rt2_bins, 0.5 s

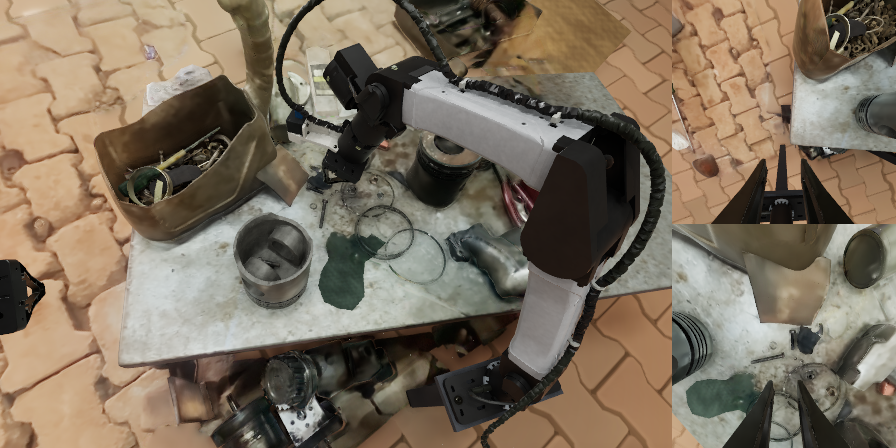R 417 -118 102, 18 23 -96, 81 -58 1, 26. L 244 299 215, 41 -2 -91, -4 -100 0, 36. Camera 53 46 623, 43 -24 -87, -27 -96 13

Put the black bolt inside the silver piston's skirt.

0 133 127 114 130 127 125 184 128 128 128 128 128 128 155
